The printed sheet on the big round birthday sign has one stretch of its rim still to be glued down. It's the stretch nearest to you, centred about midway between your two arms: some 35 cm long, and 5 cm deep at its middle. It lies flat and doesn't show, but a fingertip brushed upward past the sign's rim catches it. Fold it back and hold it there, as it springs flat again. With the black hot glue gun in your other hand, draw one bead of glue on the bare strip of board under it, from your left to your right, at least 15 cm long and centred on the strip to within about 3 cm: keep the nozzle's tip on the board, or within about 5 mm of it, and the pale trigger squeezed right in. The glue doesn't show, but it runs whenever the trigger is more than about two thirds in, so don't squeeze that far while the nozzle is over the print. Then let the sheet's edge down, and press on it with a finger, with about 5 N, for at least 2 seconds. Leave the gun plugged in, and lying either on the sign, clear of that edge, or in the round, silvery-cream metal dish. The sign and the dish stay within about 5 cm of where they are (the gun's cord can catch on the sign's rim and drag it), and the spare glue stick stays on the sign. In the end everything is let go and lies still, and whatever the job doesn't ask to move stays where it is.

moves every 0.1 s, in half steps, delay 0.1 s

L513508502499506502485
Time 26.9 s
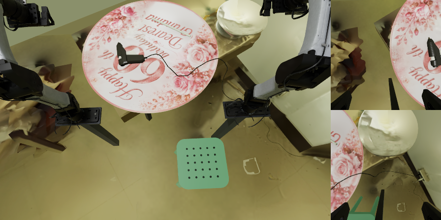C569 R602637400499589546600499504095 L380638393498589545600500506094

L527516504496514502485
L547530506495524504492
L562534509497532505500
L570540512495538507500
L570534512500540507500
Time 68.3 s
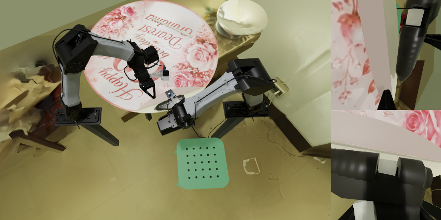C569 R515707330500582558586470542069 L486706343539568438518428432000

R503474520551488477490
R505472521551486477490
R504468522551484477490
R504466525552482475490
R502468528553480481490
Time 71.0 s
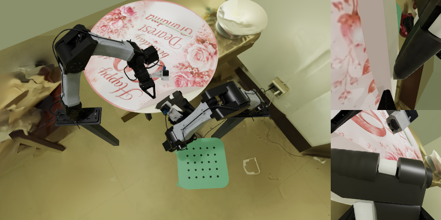C569 R515703336493536593566432531069 L486706343539568438518428432000

R513512502
R518508505495498504490
R524508507492500501490
R530506509490500500490
R529504508488500499490
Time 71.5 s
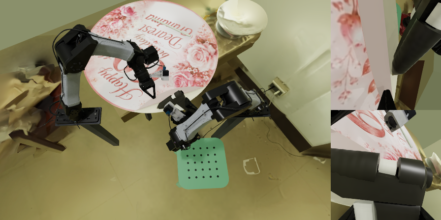C569 R518704337489533594566432531069 L486706343539568438518428432000

R527506507488500499490
R525506506488500499490
R524506504490500500490
R525506506490500500490
R525506506490500500490
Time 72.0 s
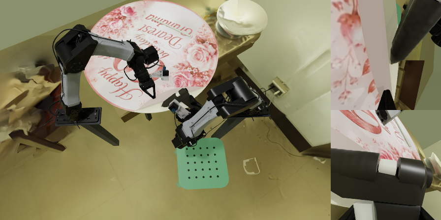C569 R523704340488533594565431533069 L486706343539568438518428433000

R526506508490498500490
R524506507490498500490
R523506506490496500490
R520506507490496500490
R520506507490496500490
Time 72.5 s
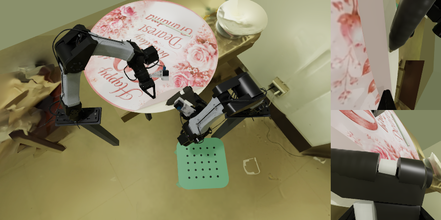C569 R528703343485533593564431534069 L486706343539568438518428433000

R519506508492494501490
R519508508492494501490
R519506508493494500490
R517506507493494500490
R516506509493492500490
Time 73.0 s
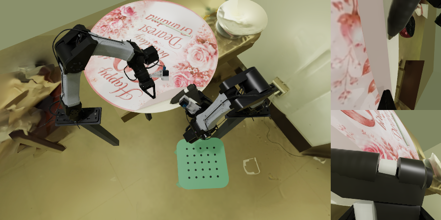C569 R533703346482533593562431537069 L486706343539568438518428433000

R516506509494492501490
R516508509494492501490
R514508508494492501490
R516508509494492501490
R516506509494492501490
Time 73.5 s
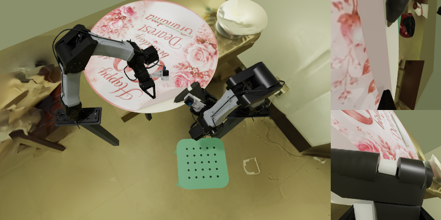C569 R537703348478532592561431539069 L486706343539568438518428433000

R516508509496490502490
R513508509496490502490
R513508509496490502490
R513508506496492502490
R513508506497494500490
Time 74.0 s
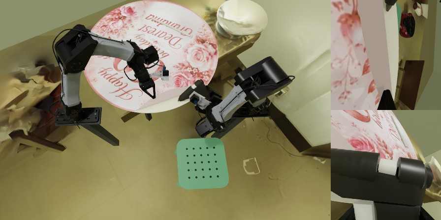C569 R542703351473531591559431541069 L486706343539568438518428433000

R515508506497494500490
R518508505496494502490
R520508507494496501490
R520508507494498501490
R518510505494498501490
